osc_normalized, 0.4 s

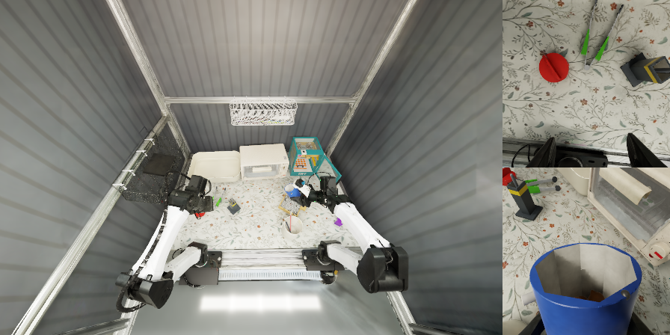R 277 -185 173, 46 67 -58, 85 -51 9, 61. L 196 282 206, 33 5 -94, 16 -99 0, 60. Camera -115 49 882, 63 0 -77, -1 -100 -1

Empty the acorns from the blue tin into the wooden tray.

[-0.037, -0.286, -0.058, -0.134, 0.017, -0.095, -0.09, -0.002, -0.001, 0.002, -0.002, 0.001, -0.004, -0.29]
